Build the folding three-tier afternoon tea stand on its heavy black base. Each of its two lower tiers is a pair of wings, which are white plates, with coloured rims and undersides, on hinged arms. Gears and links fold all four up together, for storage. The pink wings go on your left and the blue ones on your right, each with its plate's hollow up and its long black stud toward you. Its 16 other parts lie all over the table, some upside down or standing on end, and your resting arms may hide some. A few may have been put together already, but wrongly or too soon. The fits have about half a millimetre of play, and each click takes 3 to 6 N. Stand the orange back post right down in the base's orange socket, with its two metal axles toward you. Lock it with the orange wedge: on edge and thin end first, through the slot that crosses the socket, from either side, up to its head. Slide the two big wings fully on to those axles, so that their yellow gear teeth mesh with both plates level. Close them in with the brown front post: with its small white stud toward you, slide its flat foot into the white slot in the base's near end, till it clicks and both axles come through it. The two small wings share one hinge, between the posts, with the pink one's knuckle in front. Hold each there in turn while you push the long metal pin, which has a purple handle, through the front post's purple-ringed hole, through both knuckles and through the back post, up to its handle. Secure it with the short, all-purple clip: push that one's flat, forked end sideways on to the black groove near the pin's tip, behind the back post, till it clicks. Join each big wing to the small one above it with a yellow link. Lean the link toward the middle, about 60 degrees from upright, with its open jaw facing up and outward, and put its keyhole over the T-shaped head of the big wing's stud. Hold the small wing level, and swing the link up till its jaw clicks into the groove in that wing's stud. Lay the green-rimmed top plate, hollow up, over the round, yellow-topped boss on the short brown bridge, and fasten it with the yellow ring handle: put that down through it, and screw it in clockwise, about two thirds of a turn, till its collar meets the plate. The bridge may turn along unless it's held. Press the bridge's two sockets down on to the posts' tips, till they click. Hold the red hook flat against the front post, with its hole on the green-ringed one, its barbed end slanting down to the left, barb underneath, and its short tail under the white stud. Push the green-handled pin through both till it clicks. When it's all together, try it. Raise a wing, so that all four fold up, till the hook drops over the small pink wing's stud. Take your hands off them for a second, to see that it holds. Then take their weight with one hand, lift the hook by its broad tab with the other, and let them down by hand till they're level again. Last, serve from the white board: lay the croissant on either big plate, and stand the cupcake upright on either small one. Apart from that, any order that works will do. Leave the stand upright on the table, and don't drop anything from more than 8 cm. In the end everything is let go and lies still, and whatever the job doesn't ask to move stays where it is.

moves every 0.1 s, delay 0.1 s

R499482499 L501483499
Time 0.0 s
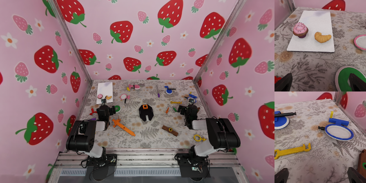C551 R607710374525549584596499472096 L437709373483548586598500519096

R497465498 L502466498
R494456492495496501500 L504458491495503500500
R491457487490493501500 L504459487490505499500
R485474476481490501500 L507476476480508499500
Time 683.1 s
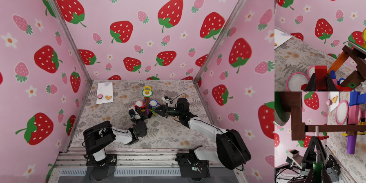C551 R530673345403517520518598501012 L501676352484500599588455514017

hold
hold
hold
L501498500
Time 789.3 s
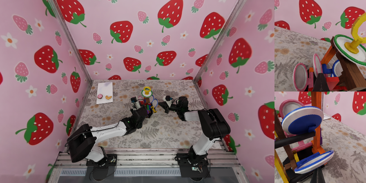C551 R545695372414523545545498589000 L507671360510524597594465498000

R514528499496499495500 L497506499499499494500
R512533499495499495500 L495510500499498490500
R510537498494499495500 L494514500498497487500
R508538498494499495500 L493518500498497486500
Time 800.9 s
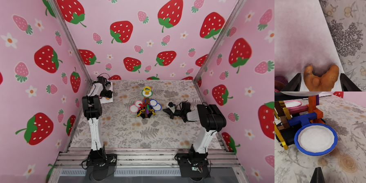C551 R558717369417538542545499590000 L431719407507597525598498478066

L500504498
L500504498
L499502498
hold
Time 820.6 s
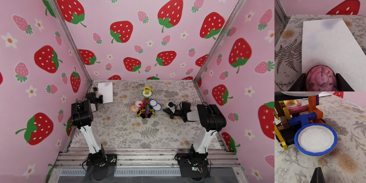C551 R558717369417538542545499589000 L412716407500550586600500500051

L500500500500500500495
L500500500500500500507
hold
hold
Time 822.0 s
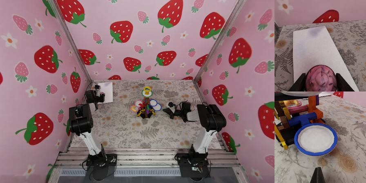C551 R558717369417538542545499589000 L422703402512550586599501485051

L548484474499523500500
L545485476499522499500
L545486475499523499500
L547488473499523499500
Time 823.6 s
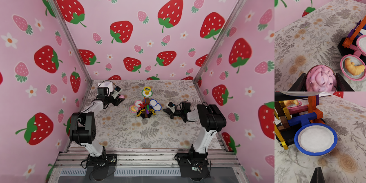C551 R558717369417538542545499589000 L471690383568552552562499421051

L538478476501521498500
L540482475500522497500
L541486474499523497500
L537489476498521497500
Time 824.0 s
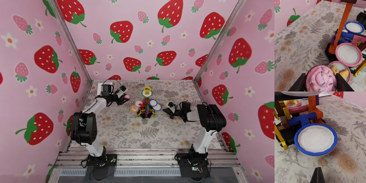C551 R558717369417538542545499589000 L483684379576551539545501411051

L539492477498522498500
L537494477497521498500
L535494479497520498500
L523496482497515497500
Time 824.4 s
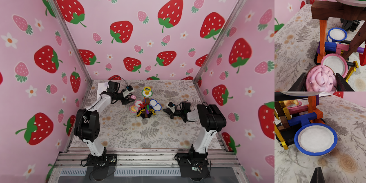C551 R558717369417538542545499589000 L496681376582551524527502404051

L518499484496513497500
L516501485496512497500
L518502486497512497500
L516501486497511497500
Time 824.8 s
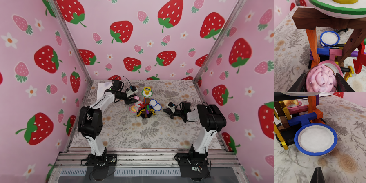C551 R558717369417538542545499589000 L502682374584552515517501402051

L510502487497508497500
L505502490498506497500
L503504490498505497500
L503506490497505497500
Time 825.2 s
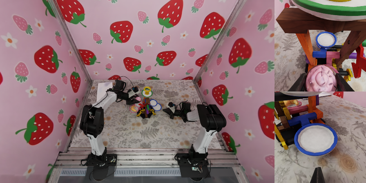C551 R558717369417538542545499589000 L504683374585552511512501401051

L502509490497504497500
L502508490497504497500
L502505489497504497500
L502504490497504497500
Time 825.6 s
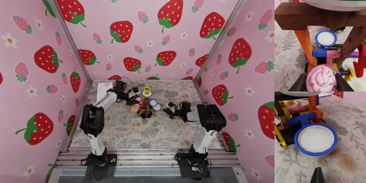C551 R558717369417538542545499589000 L504684374585552511512501401051

L502503489497504497500
L502503489497504497500
L502503489497504497500
L502503491497503497500
L501502493498502498500
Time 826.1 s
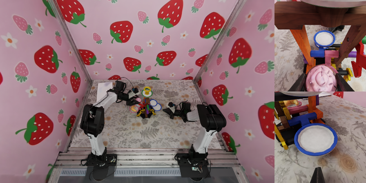C551 R558717369417538542545499589000 L505685372586551509510500401051

L501501496
hold
hold
hold
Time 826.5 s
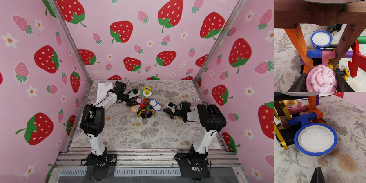C551 R558717369417538542545499589000 L505685371587550507508499400051

hold
L500503500
L500506500
L500506500
L500507501
L500507502
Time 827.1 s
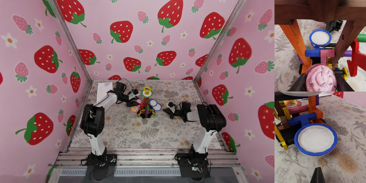C551 R558717369417538542545499589000 L505687370587550506508498400051

L500508502
L500508503
L500505503
L500503503
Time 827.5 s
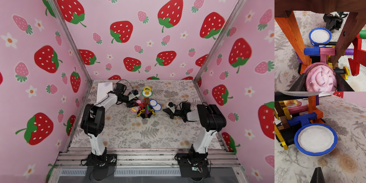C551 R558717369417538542545499589000 L505689370587550506508498400051

L500502502
L500502502
L500502502
L500502502
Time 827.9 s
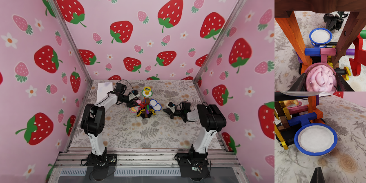C551 R558717369417538542545499589000 L505689371587549506508498400051

L500502501
L500502501
hold
hold
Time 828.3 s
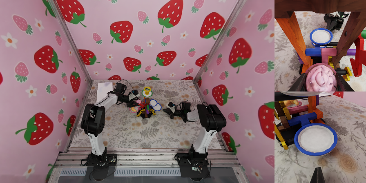C551 R558717369417538542545499589000 L505689371587549507508499400051

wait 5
L499502500499500500516
L499501500499500500516
L499500500499500500510
L499497500
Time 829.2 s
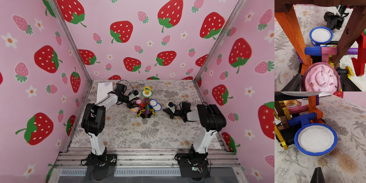C551 R558717369417538542545499589000 L505690371587550506508498400066

L499495500
L499495500
L500495500
L500495501
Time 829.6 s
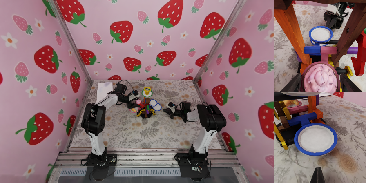C551 R558717369417538542545499589000 L505691371586550506508497400066

L489489501
L479483500502499500500
L470477496
L464471492504500499500
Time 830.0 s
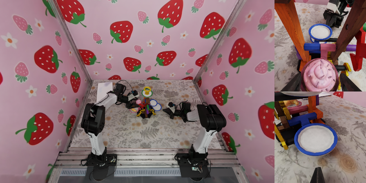C551 R558717369417538542545499589000 L502690370586551505509495401066

L464468484504502498500
L466468476503503497500
L468472472502503497500
L477477475502503497500
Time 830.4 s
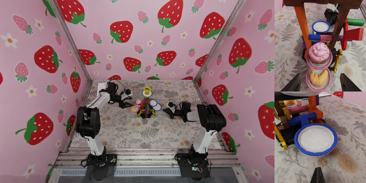C551 R558717369417538542545499589000 L490684368585552509511498401066

L481481476501504497500
L483485477500504497500
L483486479499503497500
L485484482501502497500
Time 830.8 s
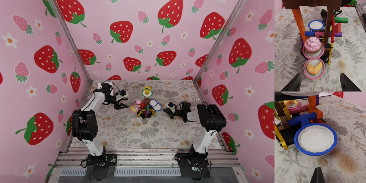C551 R558717369417538542545499589000 L482680363585552508510498401066

L489482485502502497500
L492483487502502497500
L493484489502502497500
L494485491501501497500
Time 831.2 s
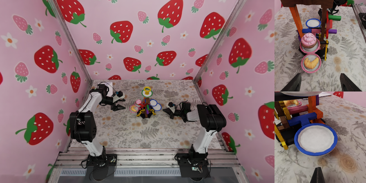C551 R558717369417538542545499589000 L478679359585552507509498400066

L494485491501501497500
L496485492502501497500
L497486493502501497514
L497486494502500497514
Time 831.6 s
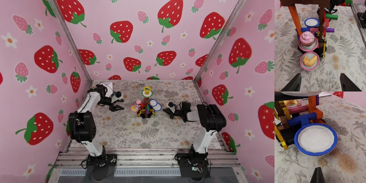C551 R558717369417538542545499589000 L476678357585552506509498400069

L498487495502500496508
L499487496502500496500
L501488496501500497500
L501489497501500497500
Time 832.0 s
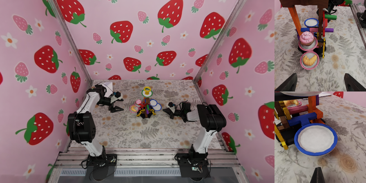C551 R558717369417538542545499589000 L475677357585552507509498400080

L501489497501500497500
L501489497501500497500
L501490498501500497500
L500493499
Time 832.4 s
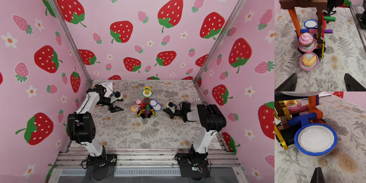C551 R558717369417538542545499589000 L476676356586551507509498400080

L500497500
hold
hold
hold
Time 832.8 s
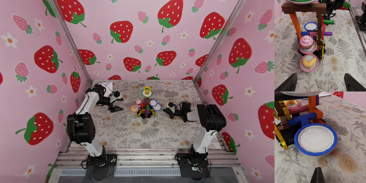C551 R558717369417538542545499589000 L476674356587549507509499400080

hold
R505494497500500500540
R510487494500500500540
R516478491500500500540
R519473487500499500540
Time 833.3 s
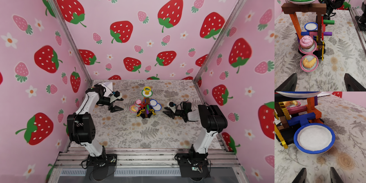C551 R560715369418539543546498589043 L476674356587549507509499400080

R511482486499497501534
R504493488498496501514
R497501491497496502500
R497500494498497502500
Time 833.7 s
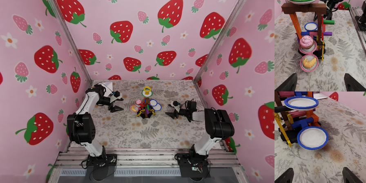C551 R565710367419539544547497588079 L476674356587549507509499400080

R496498497499497502500
R497498497
R497498498
R499498500
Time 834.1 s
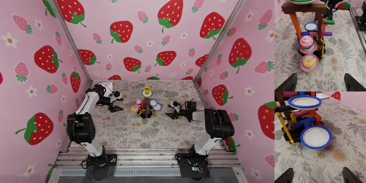C551 R564710365418539542546499589079 L476674356587549507509499400080

hold
hold
hold
hold
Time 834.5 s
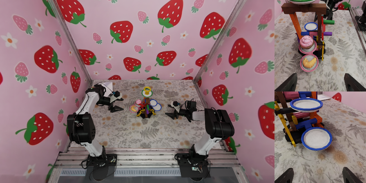C551 R564709366417538542544499590079 L476674356587549507509499400080

hold
hold
hold
hold
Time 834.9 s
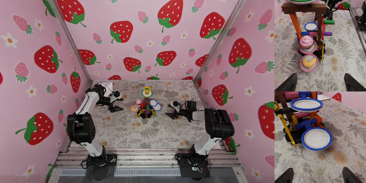C551 R564709366417538542544499590079 L476674356587549507509499400080

hold
hold
hold
hold
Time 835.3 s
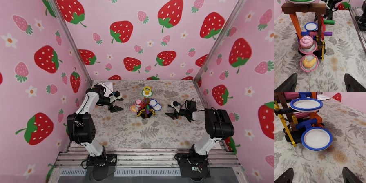C551 R564709366417538542544499590079 L476674356587549507509499400080

hold
hold
hold
hold
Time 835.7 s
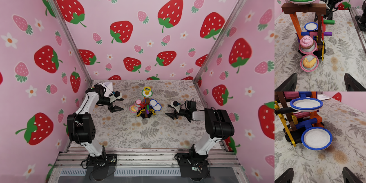C551 R564709365417538541544499590079 L476674356587549507509499400080

done
